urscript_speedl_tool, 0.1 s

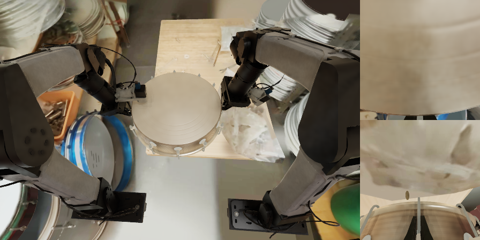R 133 521 305, -24 96 -11, 5 -10 -99, 7. L -188 524 290, 38 92 -7, 5 -10 -99, 7. Camera 603, -3 90 44, 100 3 0

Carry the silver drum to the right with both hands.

speedl(in_tool([0.119, 0.020, -0.031, -0.02, 0.00, 0.09]), a=5) # right
rq_move(255) # right
speedl(in_tool([0.119, 0.003, 0.050, -0.05, -0.01, 0.04]), a=5) # left
rq_move(255) # left
